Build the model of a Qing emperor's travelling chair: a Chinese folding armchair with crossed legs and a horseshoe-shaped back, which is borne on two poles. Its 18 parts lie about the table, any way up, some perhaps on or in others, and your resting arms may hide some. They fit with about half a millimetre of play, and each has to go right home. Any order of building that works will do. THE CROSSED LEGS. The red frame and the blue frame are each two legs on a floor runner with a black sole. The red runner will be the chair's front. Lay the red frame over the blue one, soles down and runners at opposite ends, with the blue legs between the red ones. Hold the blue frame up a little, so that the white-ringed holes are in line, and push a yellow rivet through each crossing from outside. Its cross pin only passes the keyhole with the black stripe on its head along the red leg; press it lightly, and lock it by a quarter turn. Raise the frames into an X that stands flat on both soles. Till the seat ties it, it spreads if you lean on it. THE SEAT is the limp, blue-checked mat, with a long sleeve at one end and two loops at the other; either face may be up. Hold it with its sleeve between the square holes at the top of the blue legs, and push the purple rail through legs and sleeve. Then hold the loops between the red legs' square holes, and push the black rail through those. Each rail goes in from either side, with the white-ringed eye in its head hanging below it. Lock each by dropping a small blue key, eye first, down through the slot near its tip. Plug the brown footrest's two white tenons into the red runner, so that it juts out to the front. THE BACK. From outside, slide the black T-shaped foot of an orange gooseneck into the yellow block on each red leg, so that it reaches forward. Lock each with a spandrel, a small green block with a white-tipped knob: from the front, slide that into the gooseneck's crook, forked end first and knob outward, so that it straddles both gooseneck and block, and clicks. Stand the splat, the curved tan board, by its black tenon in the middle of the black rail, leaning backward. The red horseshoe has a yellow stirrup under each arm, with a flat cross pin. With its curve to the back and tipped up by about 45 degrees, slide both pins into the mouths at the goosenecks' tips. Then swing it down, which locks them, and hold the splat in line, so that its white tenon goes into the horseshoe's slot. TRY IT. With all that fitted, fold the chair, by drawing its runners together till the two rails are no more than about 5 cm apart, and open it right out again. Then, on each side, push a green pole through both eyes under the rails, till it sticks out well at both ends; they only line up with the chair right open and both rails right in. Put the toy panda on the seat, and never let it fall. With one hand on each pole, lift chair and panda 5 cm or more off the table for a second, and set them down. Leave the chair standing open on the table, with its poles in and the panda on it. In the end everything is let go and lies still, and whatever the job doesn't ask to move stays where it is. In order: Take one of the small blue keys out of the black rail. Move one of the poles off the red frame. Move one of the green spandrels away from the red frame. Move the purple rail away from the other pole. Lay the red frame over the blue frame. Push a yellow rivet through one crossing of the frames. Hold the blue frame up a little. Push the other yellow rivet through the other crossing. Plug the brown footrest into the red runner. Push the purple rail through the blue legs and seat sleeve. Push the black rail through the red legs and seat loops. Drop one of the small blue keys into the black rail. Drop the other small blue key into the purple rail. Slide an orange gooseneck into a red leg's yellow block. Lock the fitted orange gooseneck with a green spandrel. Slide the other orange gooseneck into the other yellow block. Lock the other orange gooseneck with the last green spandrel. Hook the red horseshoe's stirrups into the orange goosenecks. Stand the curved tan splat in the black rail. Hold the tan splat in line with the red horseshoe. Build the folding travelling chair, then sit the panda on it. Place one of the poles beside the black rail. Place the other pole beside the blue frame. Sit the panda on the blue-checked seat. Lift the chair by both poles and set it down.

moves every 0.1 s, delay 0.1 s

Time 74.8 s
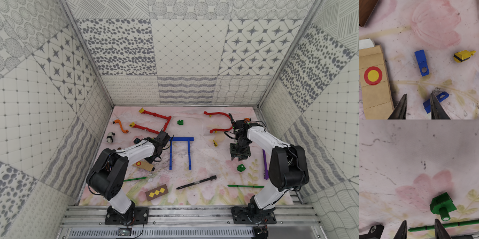C551 R581702342498599488598500480036 L455706355466587535555489583032

R534498476493500503500 L526492537510516504500
R525498480494500503500 L522491531509512503500
R524497480494498503505 L522490531509512503500
R528498479494498503505 L524490534510513504500
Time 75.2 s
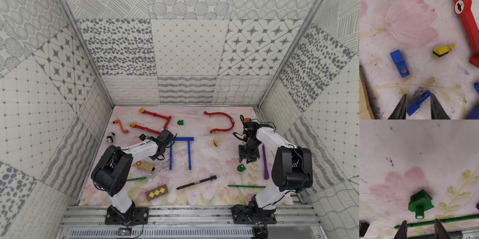C551 R591702339496599484597500477037 L460706362469585542565487575032

R535498476493500503500 L527491538510515504500
R526498479494500502500 L522491530509511504500
R524498479493498502500 L522490531510512504505
R526499478492498503500 L525489533511513504505
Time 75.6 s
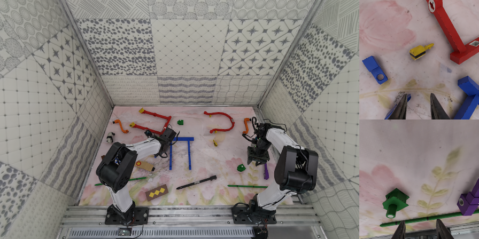C551 R602702335495598481596500473041 L465706368472583548573486567032

R534499477492499503500 L528490538511514505500
R526500481493499502500 L524490532510511503500
R525499484493498503500 L525488533511511503500
R528498484493498503500 L526488533511512504500
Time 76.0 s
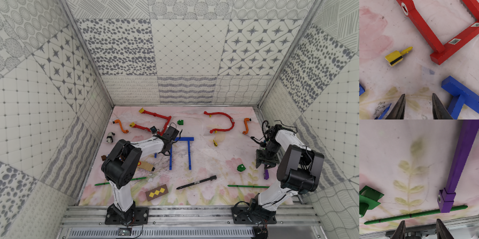C551 R613702330494597476596499472041 L471707375475580555582487556036

R535498482492500503500 L530488538512514505500
R525499484493500503500 L525489531511511503500
R509498489495498503500 L528488534512512504500
R498498493496497503500 L532487539513514505500
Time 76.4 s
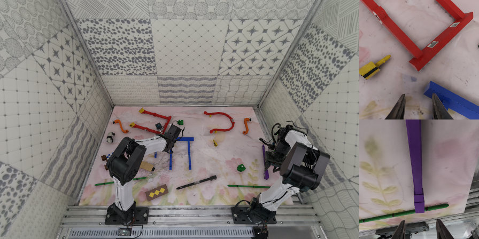C551 R624702326493596472595498469041 L476707382479576561588488545036

R495498495497497503500 L532487538513513504500
R495498496498498503500 L534487540514514505500
R495498497498498503500 L536485542515515506500
R495499497498499503500 L534485539515513505500
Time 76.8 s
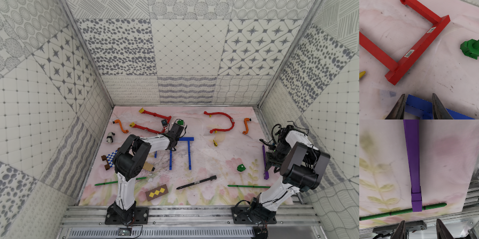C551 R624702325493595470596498471041 L483707390484571568594491532036

R496499498 L536485540515514505500
R496500499 L535484538515513505500
R497500501 L535483539515513505500
R498500501 L528484529513510502500
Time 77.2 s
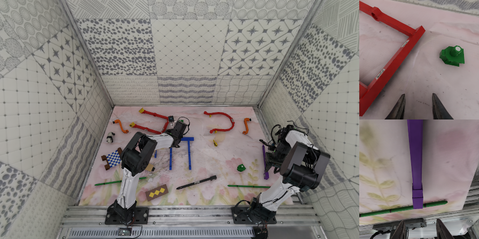C551 R623701325492595469596499472041 L490708400488565576598495519036

L526484524512508502500
L525485522511508501500
L526486523511507500500
L524487521510507500500
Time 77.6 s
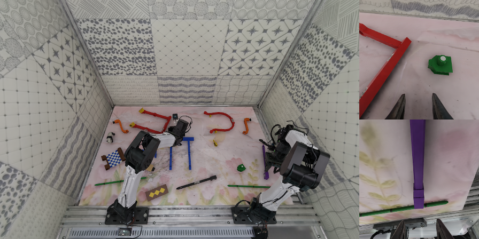C551 R623701325492595469596499472041 L494707405491560580599500511036

L523487518509506499500
L522486516509506498500
L522486516509505498500
L522487515509505498500
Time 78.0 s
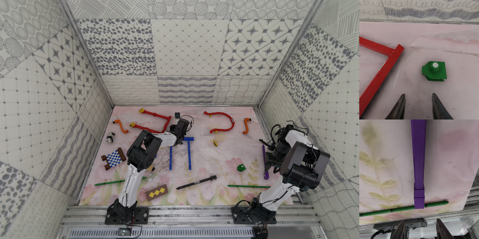C551 R623701325491595469596500472041 L497707408493557582600502507036

L522487516508505498500
L520488512507504497500
L518488510507504497500
L517488508507503496500
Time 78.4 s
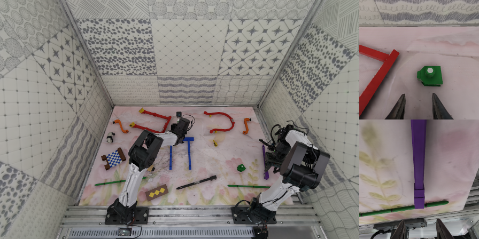C551 R623701325491595469596500472041 L498707411494555583600504505036

L516489507506503496500
L515490507506502496500
L515490506506502496500
L513491506505502496500
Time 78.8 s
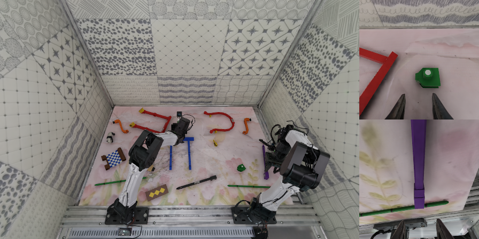C551 R623701325491595469596500472041 L500706411495554584600503503036

L509492504504501497500
L504494503502500498500
L501497502
hold
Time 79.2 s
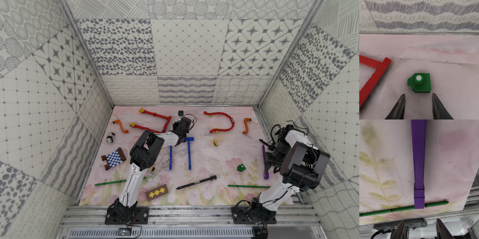C551 R623701325491595469596500472041 L503704412498550586600500502036

L499502499
L499503499
L499503499
L499502499
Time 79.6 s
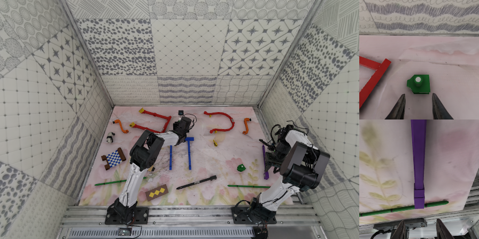C551 R623701325491595469596500472041 L503703413498550587600500502036

L499502499
hold
hold
R500509498 L498505507
R499516496 L498508514
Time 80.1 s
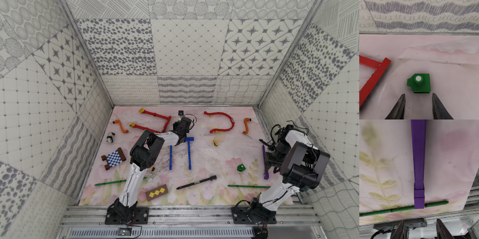C551 R623702325491595469596500472041 L503704413498550586600500502036

R498520495 L497510518500501500500
R499519496 L496511517
R501514499 L493507514
R502513500501500499491 L493504514500500500493
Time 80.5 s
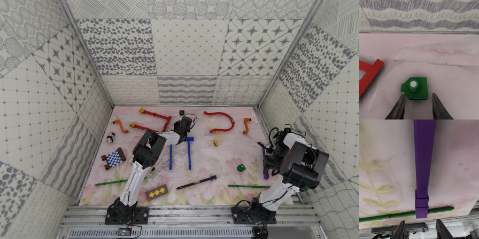C551 R622706323491594468596500472041 L504707416499551586600500501036

R502511500501500500491 L494502512501501500493
R501512498501500500494 L495503511
R501512497 L495505511
R500512497 L495504512
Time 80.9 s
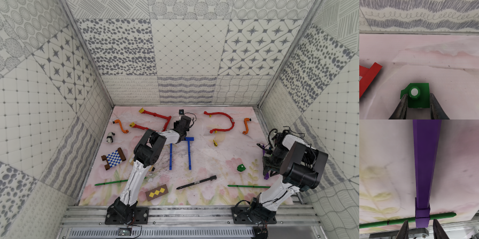C551 R621709322492595469596499472032 L504709419499551586600500501030

R501510498 L495502512
R501507499 L494500509
R501505499 L494500506
R501504499 L494500504
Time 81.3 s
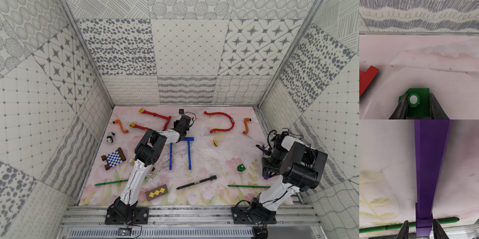C551 R621711322492595470596499472032 L504710421500550586600499501030

R501504499 L494500504
R500504498 L494500504
R500503498 L495500504
R500501498 L495500504
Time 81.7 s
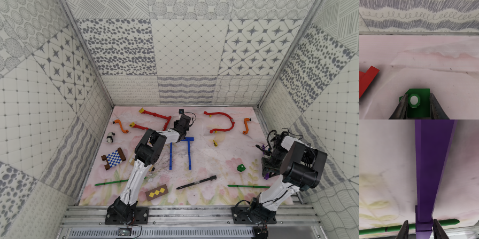C551 R621712322492595470596499472032 L504710421500551586600500500030

L497500503
hold
hold
R500500500500500500468 L501500500500500500470
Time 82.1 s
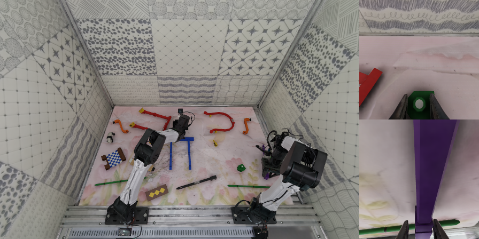C551 R621712322492595469596500473032 L502710422499550586600500501030

R500500500500500500468 L501500500500500500470
R500500500500500500485 L500500499499500500487
R500500500500500500485 L500501499499500500487
R500500500500500500485 L500501499499500500487
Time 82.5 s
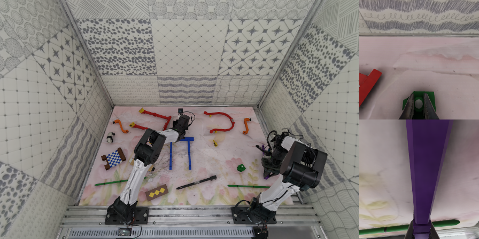C551 R621712322492595469596500473016 L502709422500550587600500500014

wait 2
R500490500 L500491499
R500480500 L500480499
R500470500 L500471499
R500463501 L500462499
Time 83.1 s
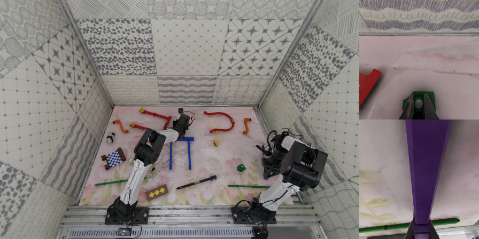C551 R621711322491594468596500473016 L502709422499552586600501500014

R500469501 L500462499
R499478499 L501463500503499498490
R499486498 L501466502505499498490
R500490499 L501470502505499498490
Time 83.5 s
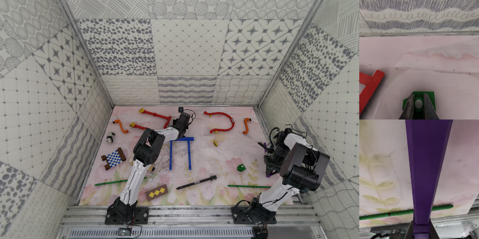C551 R621705322491594468596500473016 L502707422499554584600503500014

R501491501 L501471501505499497490
R501494502 L501471501505499497490
R501497502 L500473502505499497490
L500481502503499498490
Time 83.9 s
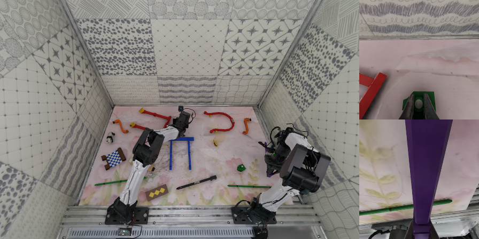C551 R621702322491595469596500473016 L502703422499553585600502500014

L499493500
L499503500
L499505500
L499504500
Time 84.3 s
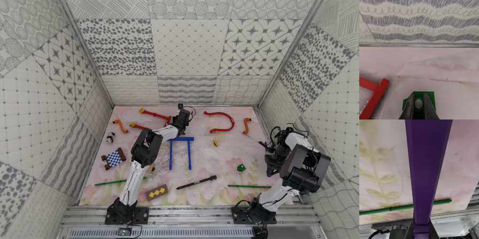C551 R621702322491595469596500473016 L502699423500550586600500501014

L499504500
L499504500
L500504500
L500504500
L500503500
L500503500
L500503500
R499502507500494500490 L487501493498494500490
R497503513501488500490 L473498486496488499490
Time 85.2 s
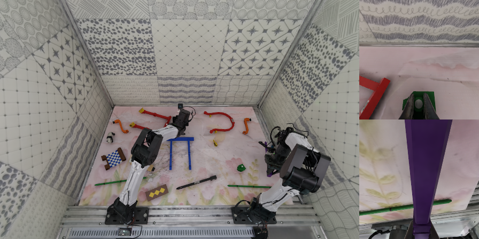C551 R621702322491595469596500473016 L502699423499551586600500501014

R496503515500486500490 L469497483496487499490
R494505516500483500490 L462491478496484498490
R495506516499482500490 L457485478497482497490
R497505514499483500490 L458485480498482498490
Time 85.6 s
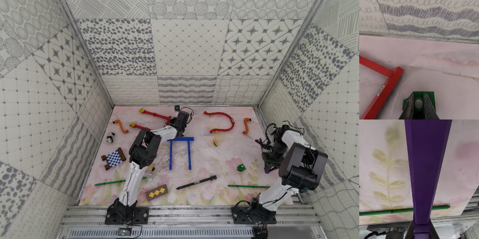C551 R620702327495595471599501485016 L495700418490555583599500513014

R497505515499482499490 L456487479498481498490
R497505515499481499490 L454491477497481499490
R497505514499482499490 L456495476497482500490
R497506515498482499490 L453495475498481501490
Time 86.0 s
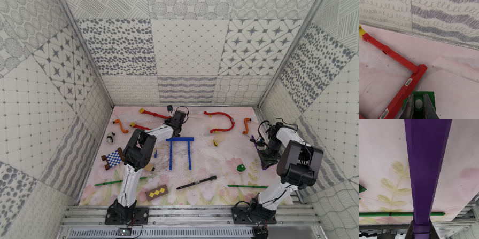C551 R618703332500596471600501503016 L484696413477557579596498530014

R498506515498482499490 L452495473498481501490
R498506515498482499490 L454496474498482501490
R497506515498482499490 L452498473499481502490
R497506516498481499490 L452500473500480502490
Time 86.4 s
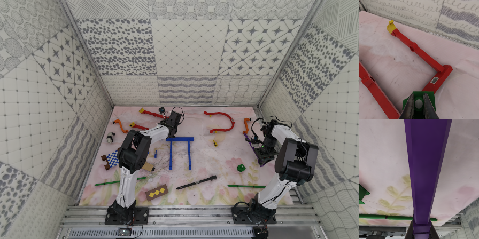C551 R617704337505596472598501520016 L472695407464558573589498545014

R497506515498482499490 L453503472499481502490
R497506515498482499490 L453505472500481503490
R497506515498481498490 L452506471500481503490
R497506516498481498490 L453506471500481503490
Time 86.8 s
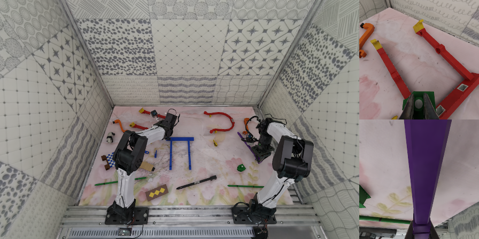C551 R616704342509596473594501534016 L461696402453558567581499559014

R497506516498481498490 L453507471501481503490
R497506516498482498490 L452508471501481504490
R497506516498482498490 L452509470501482505490
R497507516498481498490 L453509470502482505490
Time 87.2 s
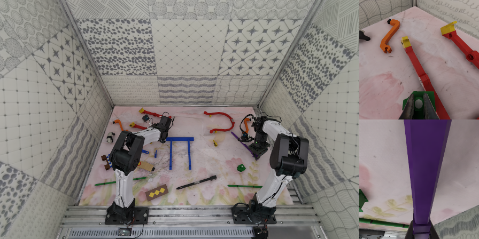C551 R614705347514596475587500550016 L448700396441557558570499572014

R497508515497482498490 L456508471502484506490
R498508513497484498490 L462505475502486505490
R499507509497488498490 L473500482502490504490
R500509505498491499490 L478499485503491504490
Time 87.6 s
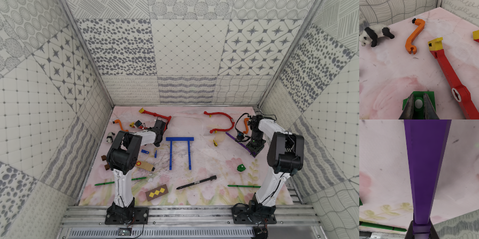C551 R613706352519596478576500565016 L435705388430554547556501583014

R500511503498494499490 L480500485502492504490
R500512502498495499490 L480502484501493504490
R500515500498496498490 L482505486500494504490
R499516498497497498490 L486506488500496503490
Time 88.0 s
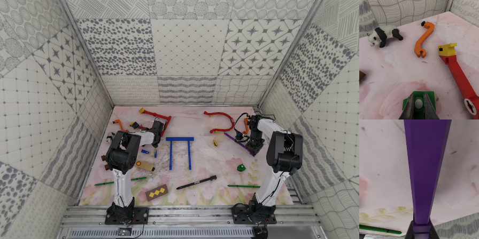C551 R613707354520596479573500568016 L431705387427552544552500586014

R499517496497498499490 L490507490500497503490
R499515495496498499490 L492510490499498503490
R499513494496499499490 L492511491498498503490
R499510494496499499490 L492514491497498503490
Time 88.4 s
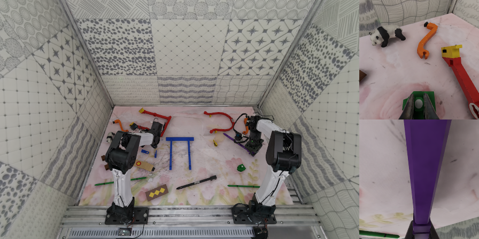C551 R613710355521596480572499569016 L430706386426551544550497587014

R499509493496499499490 L492514490496498504490
R499509493496499499490 L492514489495498504490
R499509493496499499490 L492512488495498504490
R499507494497499499490 L492510488495498504490
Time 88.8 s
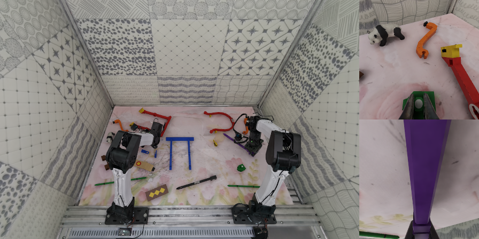C551 R613710355521596480572499569016 L430707386426551545550496587014

R499504496 L492510488495498504490
L492510488495498504490
L493509490496499503490
L495506493497499502490
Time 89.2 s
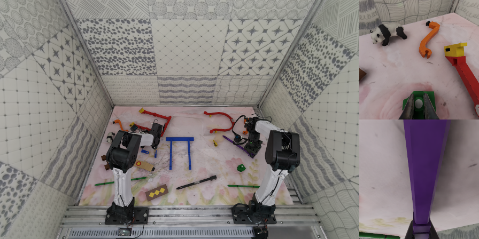C551 R612712354522595477571500570016 L429709385425550543549498587014

L498502497
hold
hold
hold
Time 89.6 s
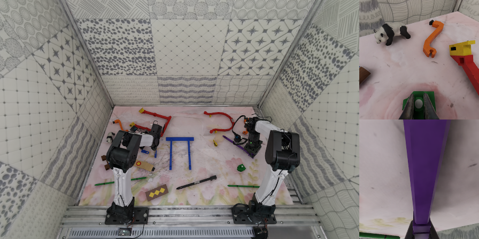C551 R612712354522595477571500570016 L428710384424549542548500588014

R500500500500500500516 L501500500499501500516
R500500500500500500516 L500500500499500500516
R500500500500500500514 L500500500499500500514
hold
hold
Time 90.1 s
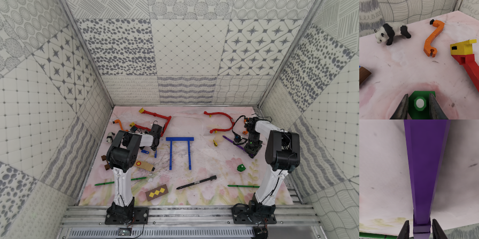C551 R612712354522595477571500570030 L427710383424549541548501588028

L501499502
R498489503 L510493498
R495478505 L518488493
R493468508 L525483488
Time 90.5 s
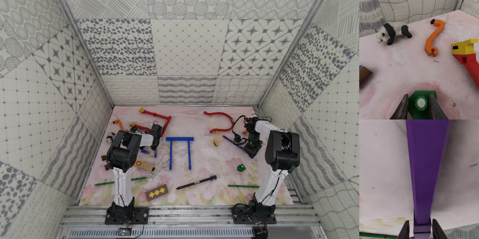C551 R612712354522595477571500570030 L428710383423550540547502588029

R492462509 L530480485
R494471503 L526482502501497498505
R496482497 L520485520502494497505
R498490494 L513491525501493497500
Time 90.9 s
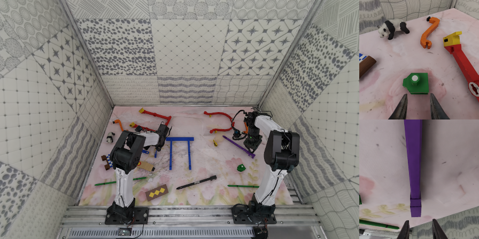C551 R610704357523595479570499571030 L437706383424551541548500588032

R499492497 L511503522497492498506
R499492499 L509507517493492498506
R499492500 L509506519494492497500
R499493501 L505504508494495498500
